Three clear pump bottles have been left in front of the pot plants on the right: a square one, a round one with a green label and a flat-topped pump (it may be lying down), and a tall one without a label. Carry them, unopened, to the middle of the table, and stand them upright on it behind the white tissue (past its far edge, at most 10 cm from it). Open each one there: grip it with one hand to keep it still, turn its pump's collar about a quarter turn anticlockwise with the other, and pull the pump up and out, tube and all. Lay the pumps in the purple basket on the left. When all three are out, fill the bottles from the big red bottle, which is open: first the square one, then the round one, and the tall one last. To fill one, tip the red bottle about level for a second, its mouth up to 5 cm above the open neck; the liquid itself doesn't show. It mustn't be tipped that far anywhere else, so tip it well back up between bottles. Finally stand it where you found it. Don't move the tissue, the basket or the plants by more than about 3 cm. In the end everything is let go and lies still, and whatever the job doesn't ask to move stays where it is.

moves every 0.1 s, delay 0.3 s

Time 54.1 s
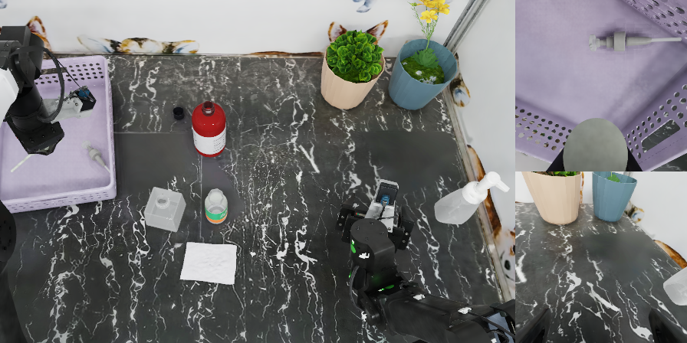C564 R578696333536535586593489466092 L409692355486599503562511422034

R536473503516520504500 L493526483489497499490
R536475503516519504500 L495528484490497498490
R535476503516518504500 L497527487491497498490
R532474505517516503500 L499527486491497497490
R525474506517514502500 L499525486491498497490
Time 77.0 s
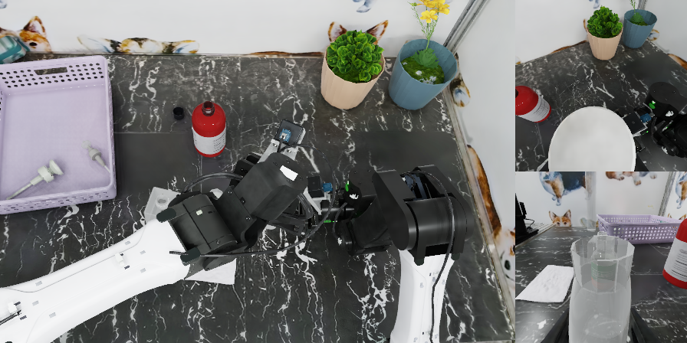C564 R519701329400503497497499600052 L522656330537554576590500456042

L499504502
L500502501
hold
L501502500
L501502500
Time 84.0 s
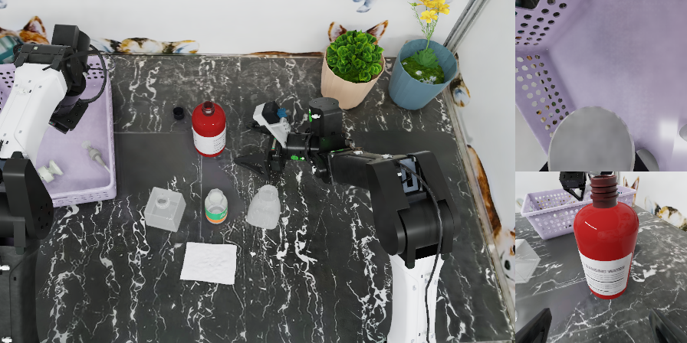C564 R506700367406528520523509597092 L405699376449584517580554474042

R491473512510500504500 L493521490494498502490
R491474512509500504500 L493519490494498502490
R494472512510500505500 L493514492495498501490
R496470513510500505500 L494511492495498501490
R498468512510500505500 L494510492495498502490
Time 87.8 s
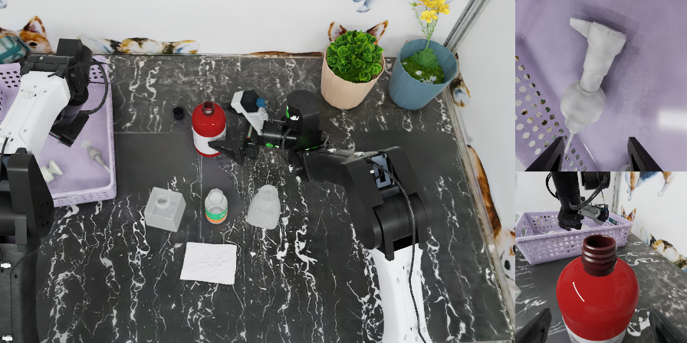C564 R492693373403514521521498598092 L403707373447584511580553473058

R491519503496501500500 L500496501
R494519503496502500500 L500498501
R495520502496502500500
R496520502496502499500
R495520502497502499500
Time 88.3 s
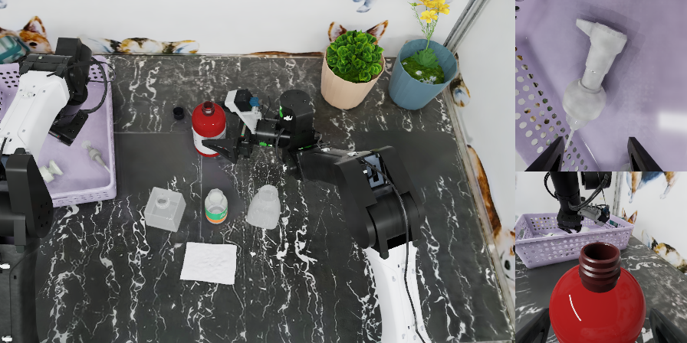C564 R489693374403513521521498598092 L403706373447584511580554473058

R495519501497501499500
R496517501497501500500
R498510501
hold
R500495502
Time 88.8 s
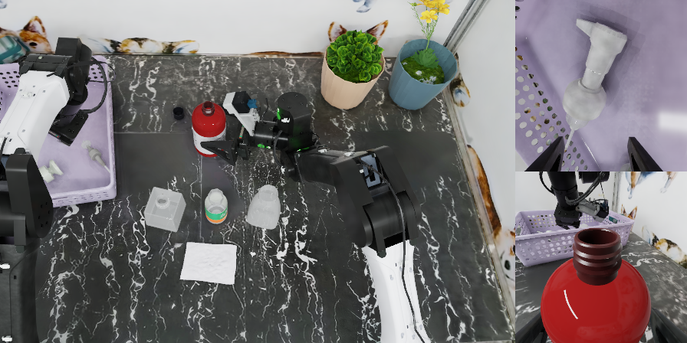C564 R488698374403515521522501598092 L403706373447584511580554473058

R500495501
R500497500
hold
R500499500500500500460
R500499499500500500460
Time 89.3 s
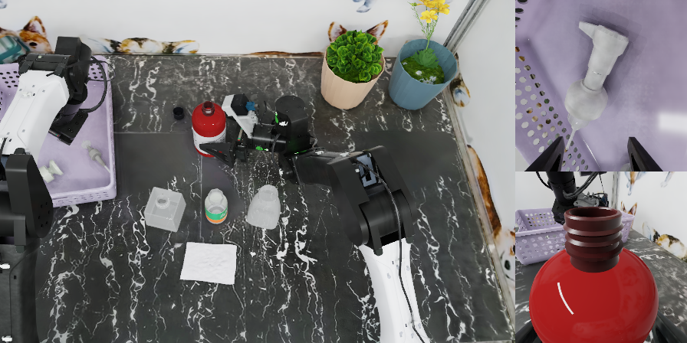C564 R488699374403514522522501597092 L403705373447584512580554473058

R500499499500500500460
R501499500500500500460
R501499500500500500460
R501499500500500500460
hold
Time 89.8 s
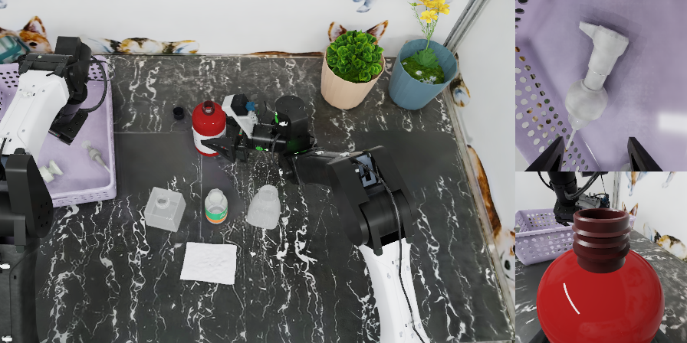C564 R488698374403514521522501598066 L403705373447584512580554473058

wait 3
R501493500498500499490 L500499498499500500500
R501487499497500498490 L500497497
R501473497495501498490 L500494497498500500500
R502458496494501497490 L500491497
R501455495497500498490 L500492498
R499443489498499499490 L500494496
R498435484500499499490 L500496494497501499500
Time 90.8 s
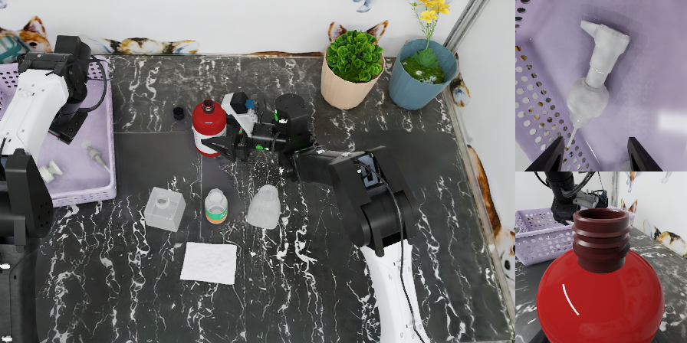C564 R488698374404517522523506597065 L403704373447584512580554473058

R496436483501499500490 L501496496
R493434477500500500490 L502495497
R490437471499502499490 L502491498500501498500
R490443468496503499490 L502493498
R488445465497506499490 L504495497500501497500
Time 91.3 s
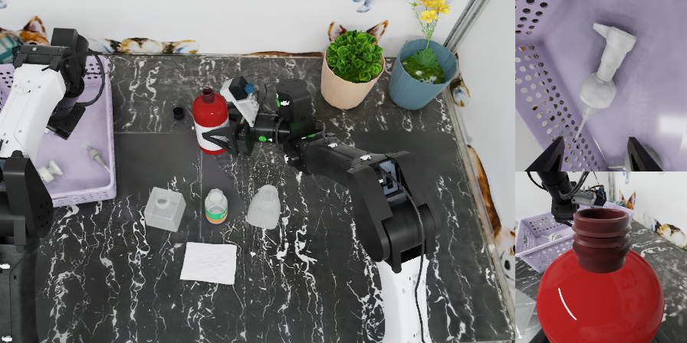C564 R489687371406526522527515595065 L403699373447584512580554474058

R487447465497509500490 L505492497502502496500
R489451467498510500490 L505490497503502496500
R487454466499512502490 L507487496504502495500
R486456466499514503490 L508485498506503494500
R487459468499515503490 L509488498506503493500
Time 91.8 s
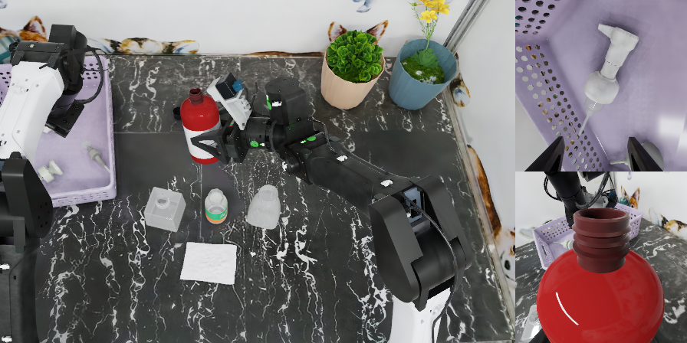C564 R485676358410535526535524591065 L403698373448584513580554474058

R485462468499516504490 L509489497505504493500
R485464469500518506490 L510490498506504492500
R488467472500518506490 L509492497506504493500
R486473473500518508490 L509492496506504493500
R485475476500519510490 L509491496506504492500
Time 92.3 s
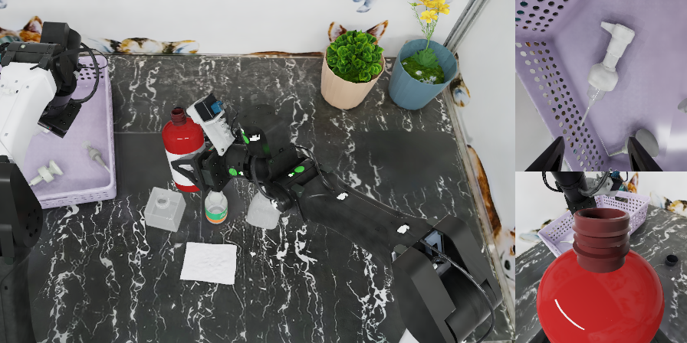C564 R479672342417544535550530581065 L405693371451586517582552475058

R485477478501519511490 L509491497506504492500
R483479480502518512490 L509492497506504492500
R482478483503517514490 L508492496506504493500
R481478486503518516490 L509493496506504493500
R485473495505514516490 L508495498505503494500
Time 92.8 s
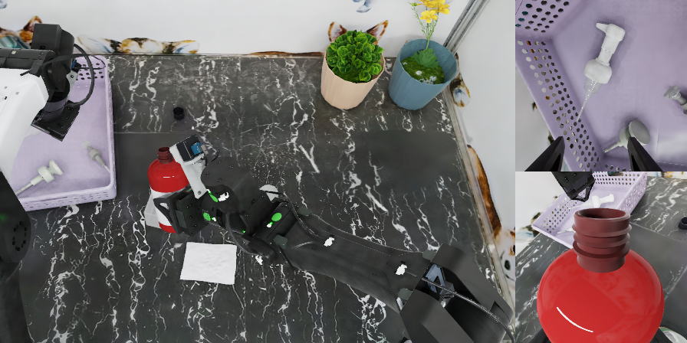C564 R474679326427554543566535567065 L407690368457587523584548476058

R484476497505511515490 L507495499504503494500
R484480499505509513490 L506496498503503495500
R483486498504507512490 L505498496503503495500
R482489495503505511490 L504497495503503496500
R484489496503504510490 L504496497503503496500
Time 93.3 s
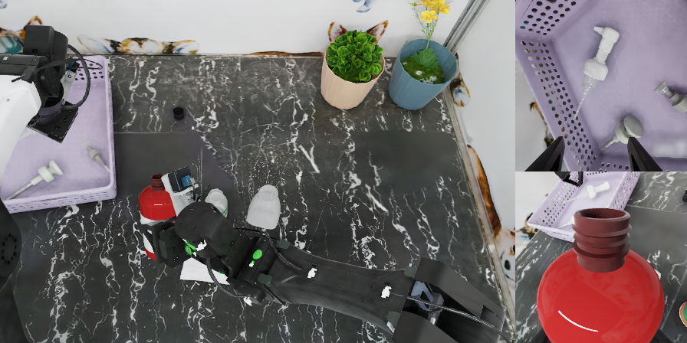C564 R470683316433554551573539556065 L408687366461588527586545477058

R486484500505504510490 L504496499503502496500
R487481502505503511490 L504497499503502496500
R487480503506503511490 L504499498502502496500
R487481502505503510490 L504499497502502496500
R486482501505503510490 L504498498502503496500
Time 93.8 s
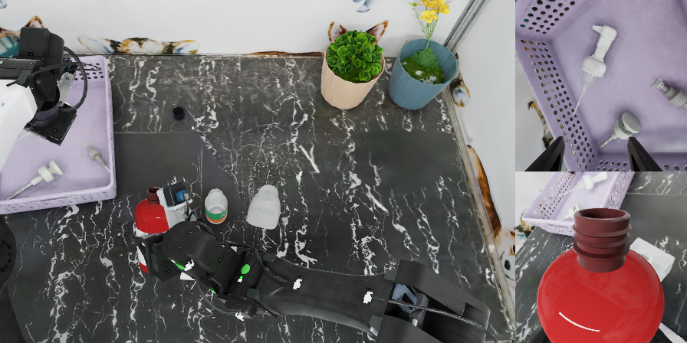C564 R468688312435556551575540552065 L409686364463588529587544477058

R486482501505502510490 L505498497502503496500
R487482502505502510490 L505497498503503497500
R488479504506502510490 L504498499502502497500
R489478506506502510490 L504498500502502497500
R489476506506502510490 L504499501502502497500
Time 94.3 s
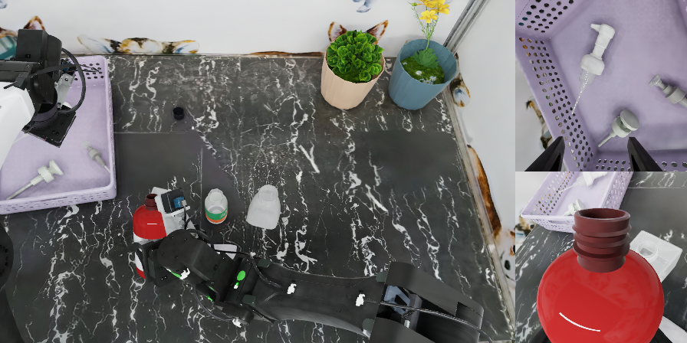C564 R467690310435557551576541551065 L409686363465589530587543477058

R489476507506502510490 L504499501502502497500
R489477506506502510490 L504499501502502497500
R489477506506502510490 L503499501501502498500
R489478506506501509490 L502499501
R491481505505501508490
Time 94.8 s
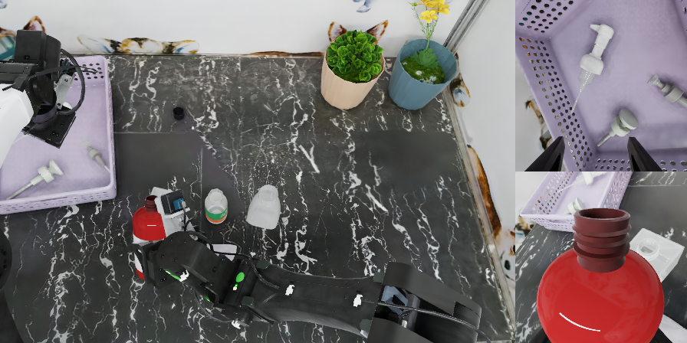C564 R466690310435556551576541550065 L410686363466589531588542477058

R493485504503500506490
R495489503502500504490
R497493501
R498495501
R498496500
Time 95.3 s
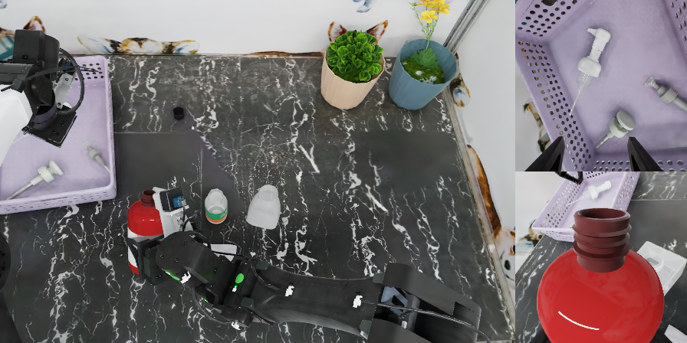C564 R464686311433550555574544551065 L410685363468589532588541476058

R499497500
R499497500
R499497500
R499497500
R499497500
R499497500
R499497500
R499497500
R499497500
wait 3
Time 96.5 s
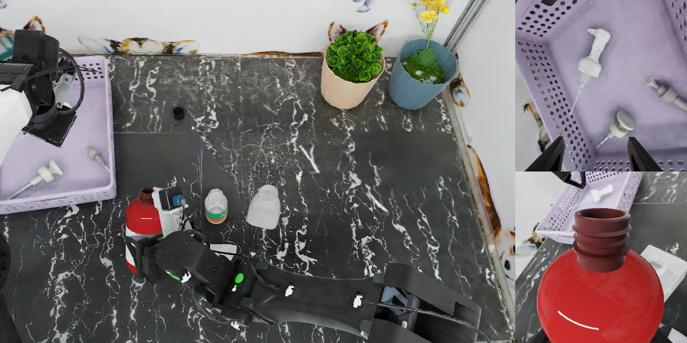C564 R464685311432548555573545551065 L410685363468589532588541476058

hold
R499508496494499501490
R498516493487498503490
R498523491480498503490
R499529492475498503490
R500532493473499502490
R502532495472499501490
R502529494472499501490
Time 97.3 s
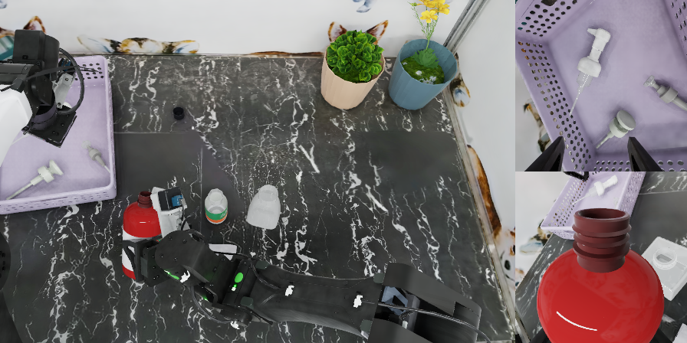C564 R462687309429552547570553548065 L410685363468589532588541476058

R502524493471499501490
R502516493471499501490
R503512492471499501490
R503509492471499501490
R504508491470498501490
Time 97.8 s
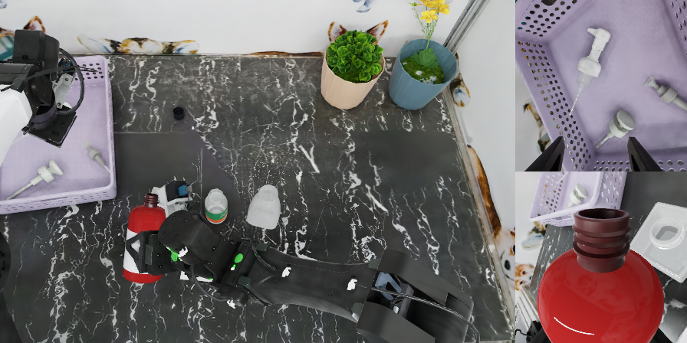C564 R463692310427560533569565532065 L410685363467589532588541476058

R504508490470498501490
R504507489469498500490
R504506489469498500490
R504505488469497501490
R504505491473498501490
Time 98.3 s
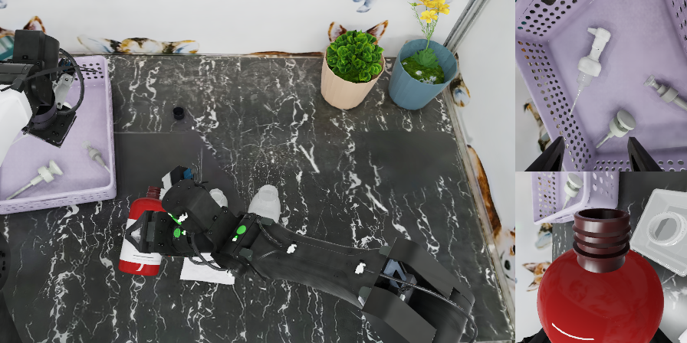C564 R463688312424563516565575510065 L410685363467589532588541476058

R504506494477498500490
R503509493482498499490
R503511491486498498490
R504513489489498498490
R504514489490498498490
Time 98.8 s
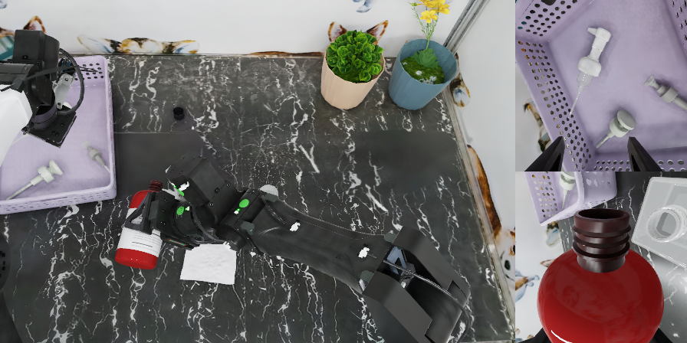C564 R463685313422563504562578494065 L410685363467589532588541476058

R503514490491497498490
R503514490491497498490
R503513492492498498490
R503510494494499498490
R502504496497499499490
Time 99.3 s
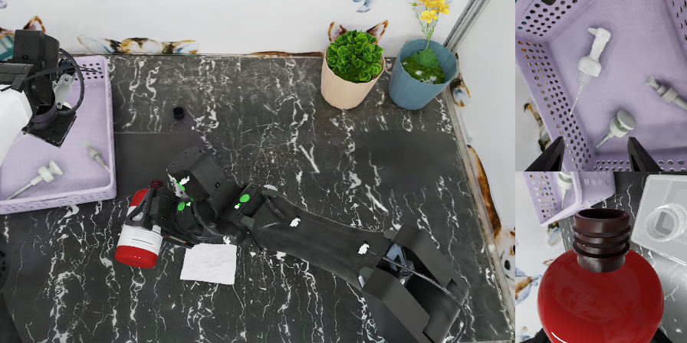C564 R463685313422563500562578490065 L410685363467589532588541476058

R501502498
hold
hold
hold
R500502504507501499490
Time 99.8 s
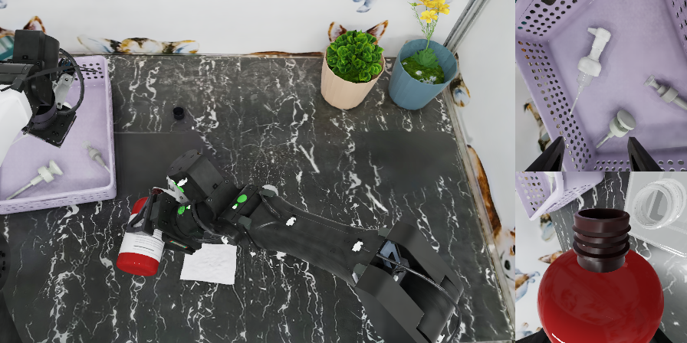C564 R463687311423564495564576487065 L410685363467589532588541476058

R500503508514502498490
R501505509521503497490
R500506509526503497490
R499502504528502497490
R497494505530501499490
R497487508531501501490
R497481510533502502490
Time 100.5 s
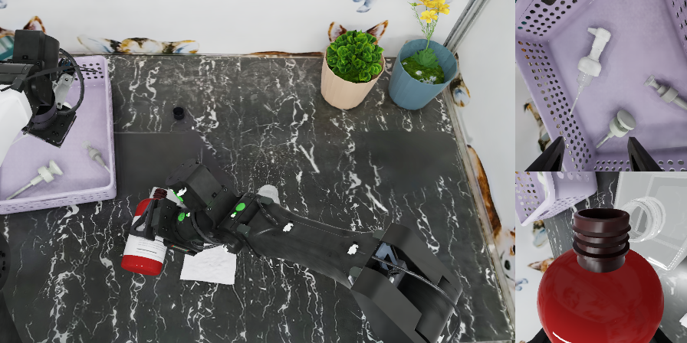C564 R464693312426568504567574495065 L410685363467589532588541476058

R496478511533502502490
R496477510533503502490
R498475510533502502490
R501474511533503502490
R506470512533503502490
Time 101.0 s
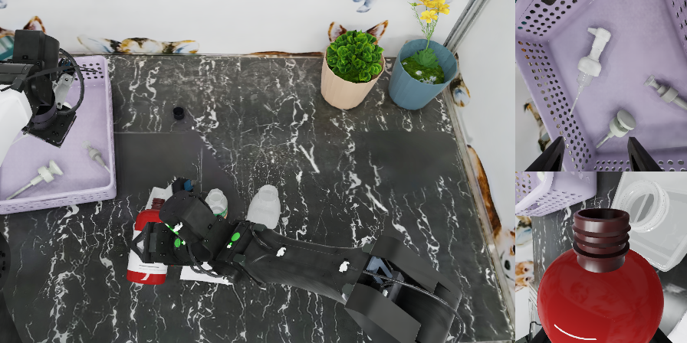C564 R464698309430568521571567518065 L410685363467589532588541476058

R508466513533503503490
R514462514533503503490
R518459514533503504490
R524461513530504504490
R529464511526504503490
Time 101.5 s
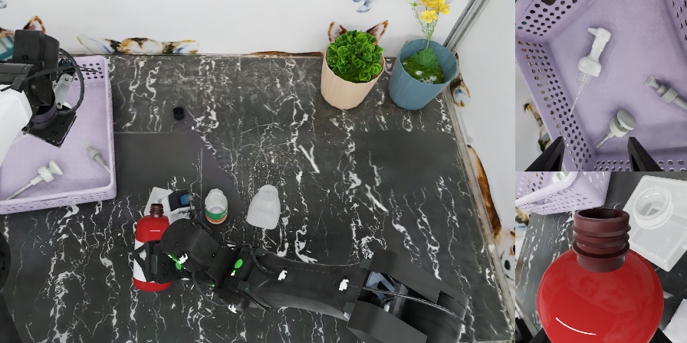C564 R467698307432563536573556539065 L410685363467589532588541476058

R532472505512503504490
R533478501500501506490
R531481501491502507490
R531487501485502506490
R525493499482502505490
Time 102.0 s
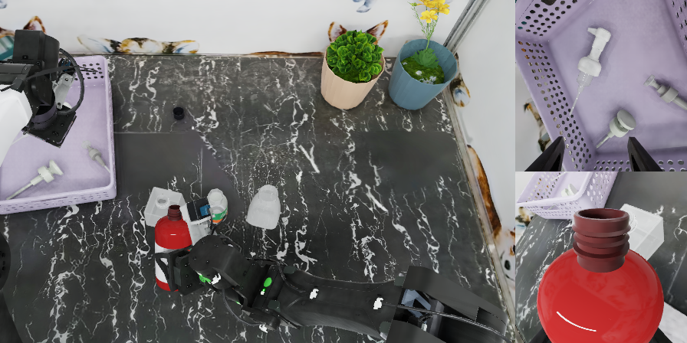C564 R476694306431557545572548549065 L410685363467589532588541476058

R521497496480501505490
R516499495479501504490
R512496495479501504490
R506489497480501505490
R500480500481501506490
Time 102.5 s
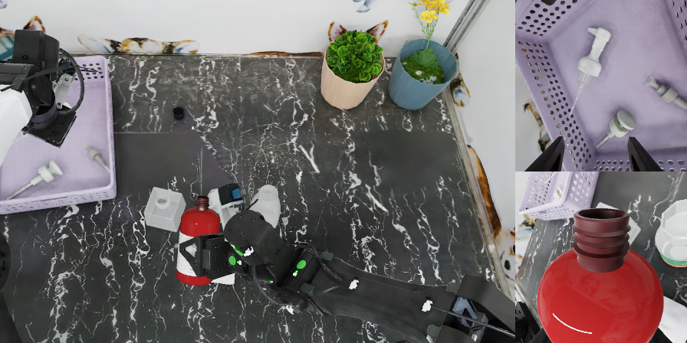C564 R487692308429562534571561536065 L410685363467589532588541476058

R496474502481501508490
R496476502481501507490
R498481500479500505490
R499487498477500503490
R499488496477500503490
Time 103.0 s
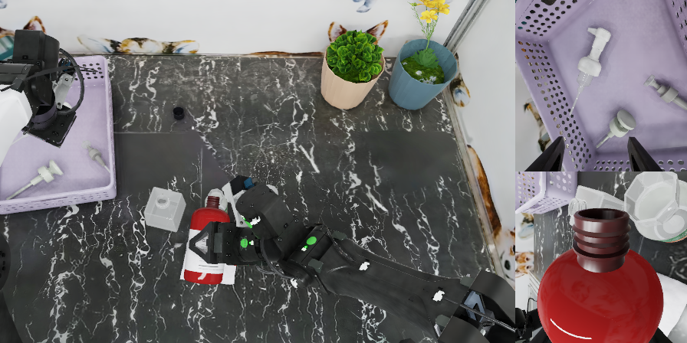C564 R490690309427566517569571516065 L410685363467589532588541476058

R500488495477500503490
R499487498481500503490
R498486503485500503490
R498490501490500502490
R499493498494500501490
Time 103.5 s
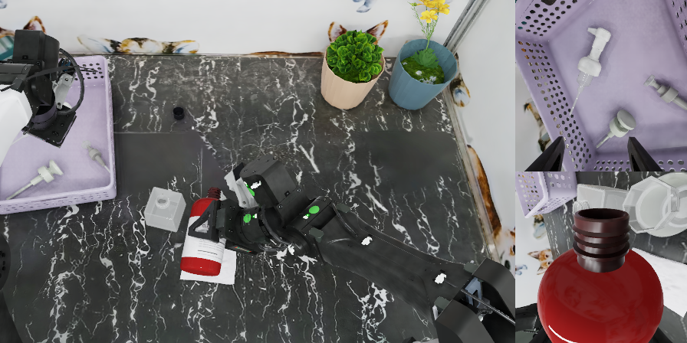C564 R490685311424565502565576496065 L410685363467589532588541476058

R500497495496499501490
R500497496
R499497497
R499497497
R499497498
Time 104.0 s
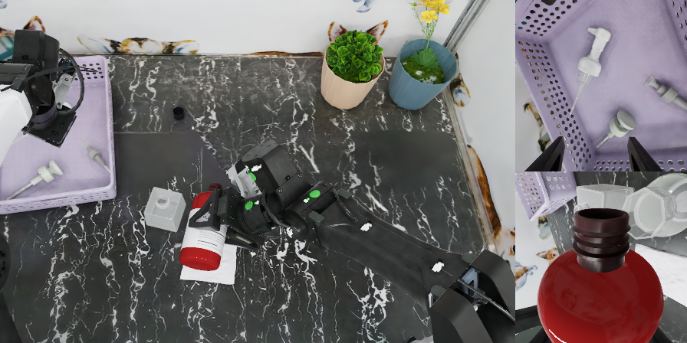C564 R490683312423564497564576488065 L410685363467589532588541476058

R499497500
R499497500
R499497501
hold
hold
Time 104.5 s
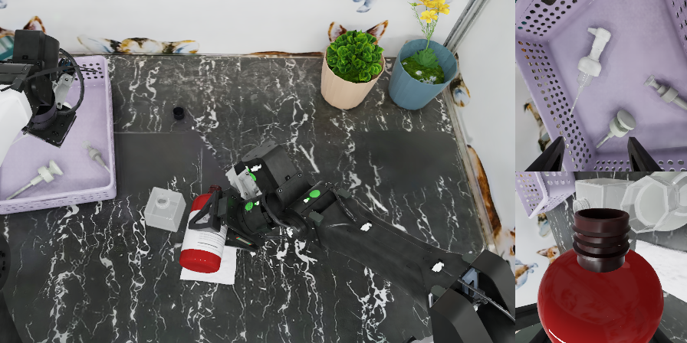C564 R490683311423564495564576487065 L410685363467589532588541476058

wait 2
R500501504507501499490
R499502509514502498490
R500504510521503497490
R500505508527502496490
R502506504529502496490
R502503504530502496490
R501500507531503497490
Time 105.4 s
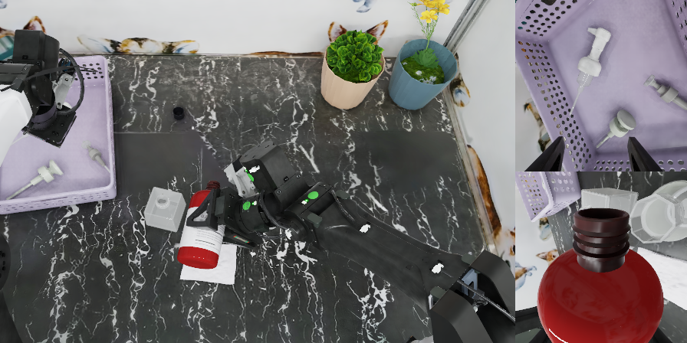C564 R489683313424565501565576492065 L410685363467589532588541476058

R501499509531503498490
R501498510532503498490
R502497511532504498490
R504493511532504498490
R506488511532504498490
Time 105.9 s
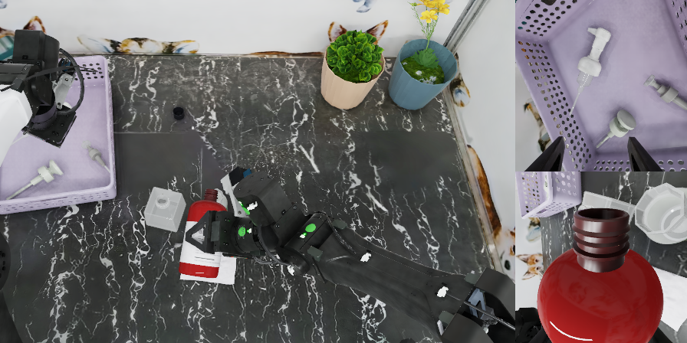C564 R489688310427567517569572513065 L410685363467589532588541476058

R509483511533503499490
R512479512533503499490
R518477512533503499490
R523476512532503498490
R528475511529504500490
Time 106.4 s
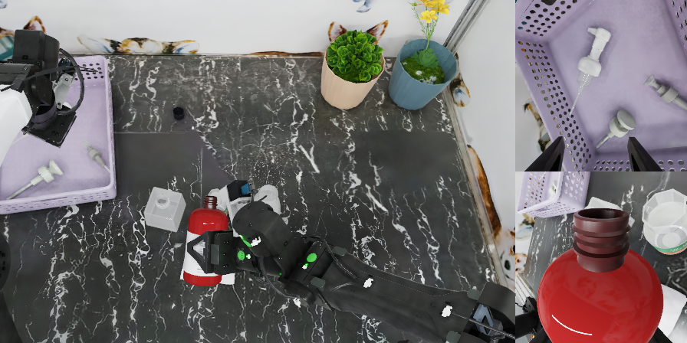C564 R490689307430563533571561535065 L410685363467589532588541476058

R530475510526504501490
R533484503512502502490
R535493497499500502490
R534498497490501502490
R532505493484500501490
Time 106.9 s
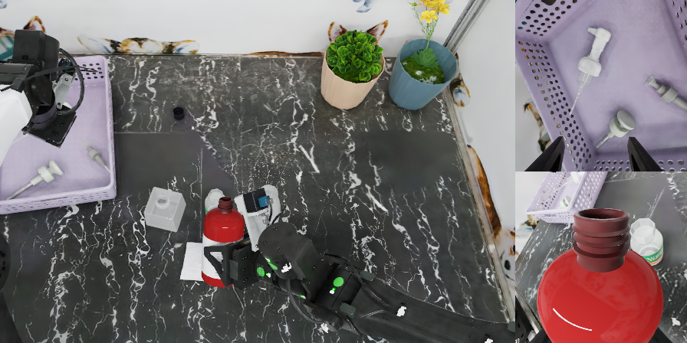C564 R499684306429554545570551550065 L410685363467589532588541476058

R525510492481500501490
R519507493480500502490
R512500497481500504490
R507493500482500505490
R502490502481500505490
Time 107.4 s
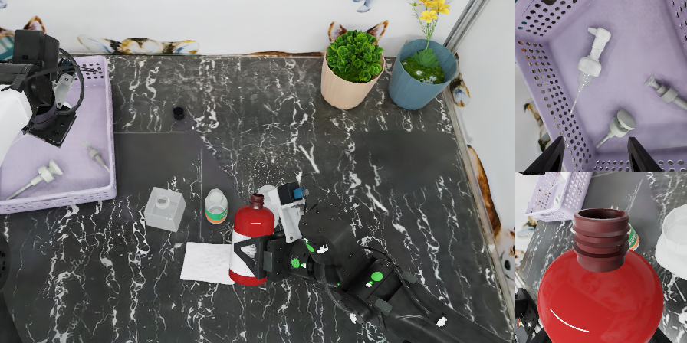C564 R512685306429561535571561536065 L410685363467589532588541476058

R500493500480500504490
R500494498478500503490
R500494496478500503490
R501493496477500503490
R501493495477500503490
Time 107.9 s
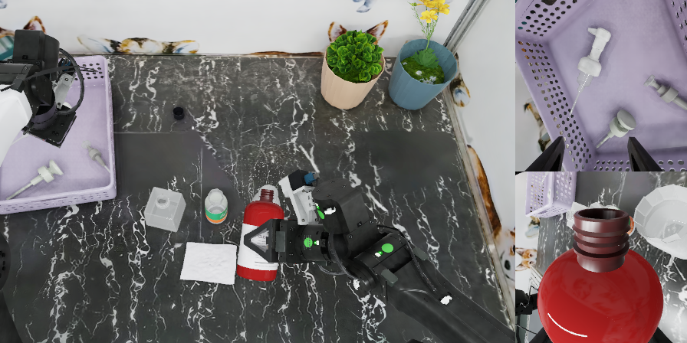C564 R513681308426564520567571519065 L410685363467589532588541476058

R501492494477499503490
R501492492476499503490
R501493495479499503490
R501494498483500502490
R501498496488500501490
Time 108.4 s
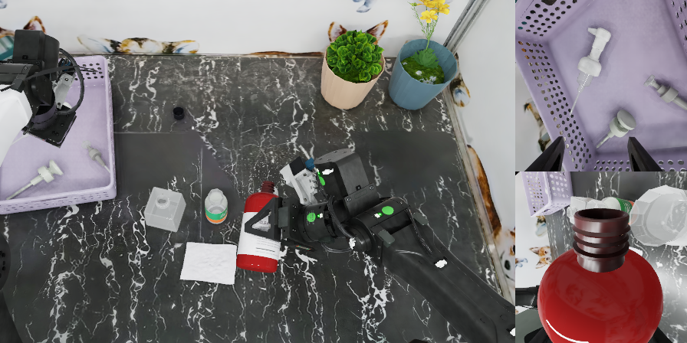C564 R513677310424565507565576501065 L410685363467589532588541476058

R501501493491499500490
R501503491493499500490
R501504492494499500490
R501503493495499500490
R501503494496499500490
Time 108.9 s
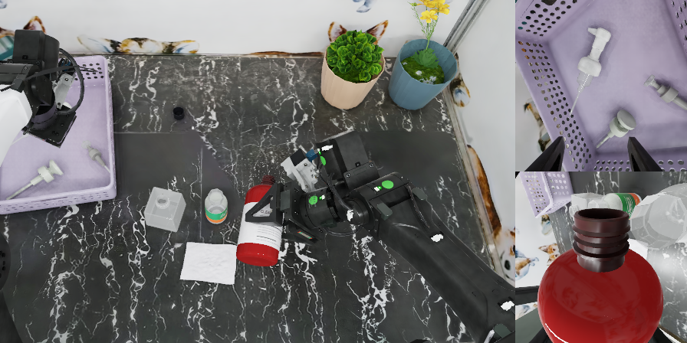C564 R513675312423564499564576490065 L410685363467589532588541476058

R501503495497499500490
R500502497
R500501498
hold
hold
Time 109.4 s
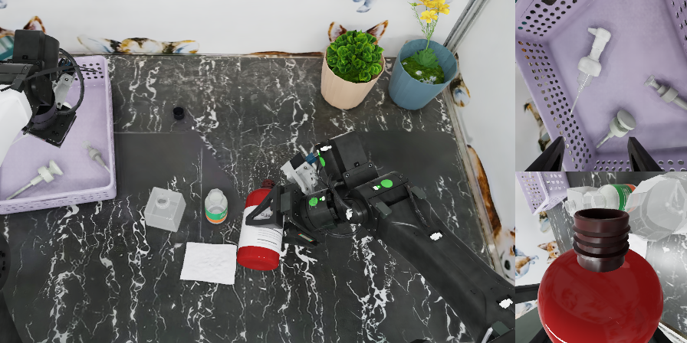C564 R514675310423564496564576488065 L410685363467589532588541476058

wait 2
R500503504507501499490
R500504508514502498490
R501506509521502497490
R502507508526503495490
R501504506529503495490
R501503508531503495490
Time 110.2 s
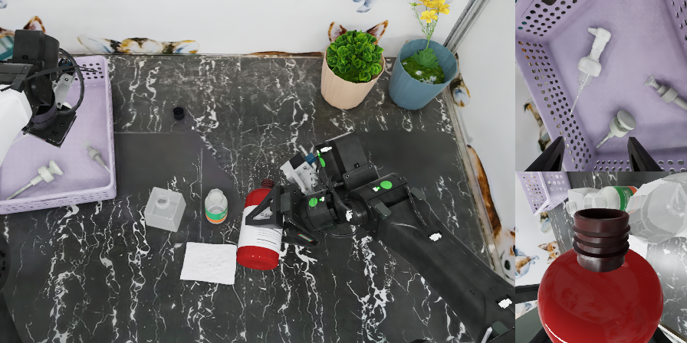C564 R514676311423564498564577490065 L410685363467589532588541476058

R501502511531504495490
R501502513532504495490
R501500514532505496490
R502498515533505496490
R502493517534505497490
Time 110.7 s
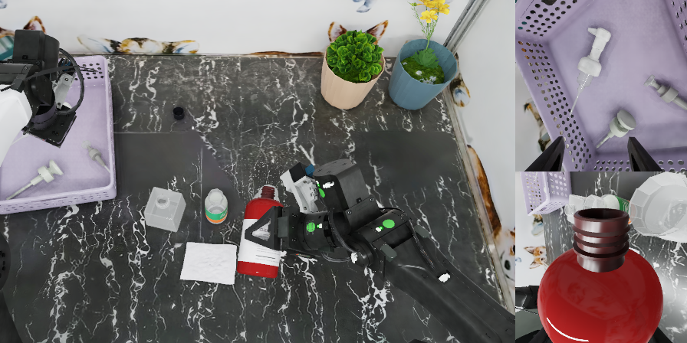C564 R514680307426566515568573512065 L410685363467589532588541476058

R502488518535505497490
R501484520535506498490
R501480520536506498490
R501479522535506499490
R502478522535506500490
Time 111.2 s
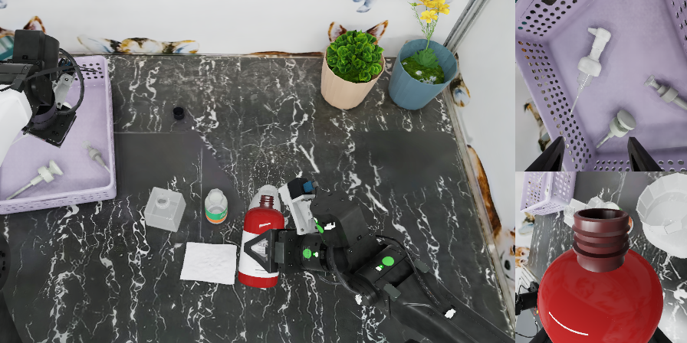C564 R514683305429564531571563532065 L410685363467589532588541476058

R502480520531506500490
R501481517527505501490
R498472517522503502490
R495464518519502504490
R482450528522497505490
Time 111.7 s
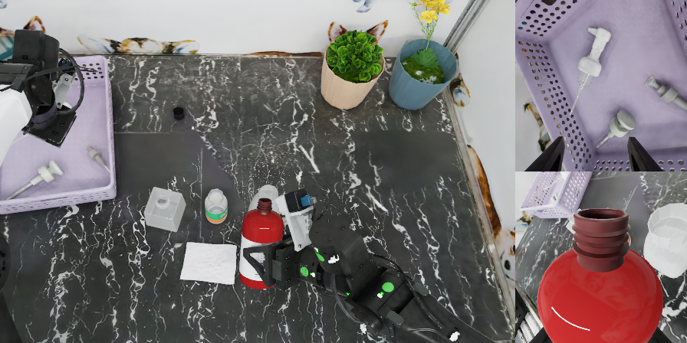C564 R514684305431558543572550549065 L410685363467589532588541476058

R470436537525492507490
R472441536523494507490
R473445537523493508490
R475452536522492508490
R471453540521490507490
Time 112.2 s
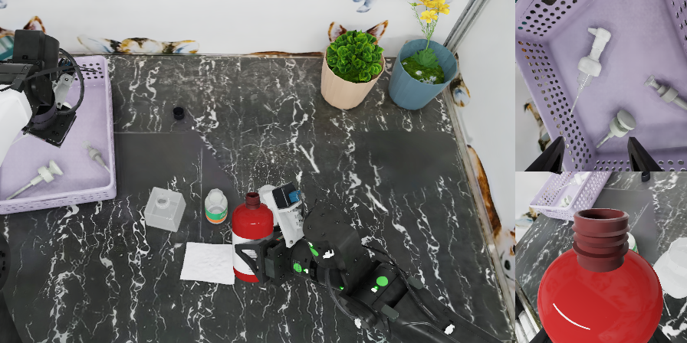C564 R508678308427554542567544560065 L410685363467589532588541476058

R477455534520493508490
R477453536522491509490
R478455541523489510490
R477459547523488509490
R480465551524487510490
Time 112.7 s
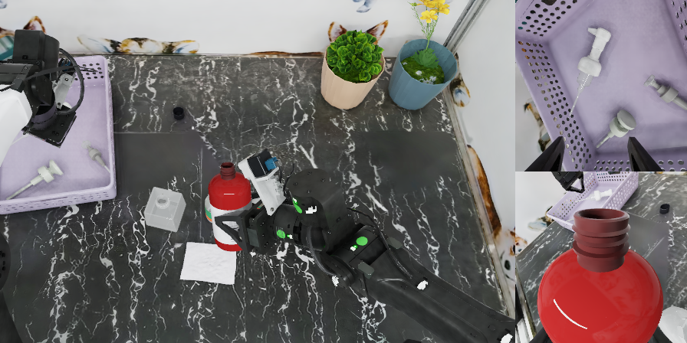C564 R499670318420548536556538574065 L410685363467589532588541476058

R482468549524486510490
R483471549524485510490
R486477549524486510490
R488482547524487510490
R490486546524487510490
